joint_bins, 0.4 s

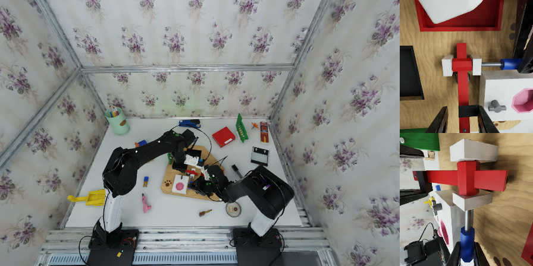R joints 38 97 24 35 -30 66, 224 -21 44, 22 81 -54, -9 -54 -84, 14. L joints -40 122 99 -65 7 59, 308 20 76, -4 -12 -99, -99 15 2, 34. Camera -127 -60 887, 64 -1 -77, -1 -100 0

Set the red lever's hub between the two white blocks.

122 132 134 123 123 124 29 128 128 127 129 128 128 100
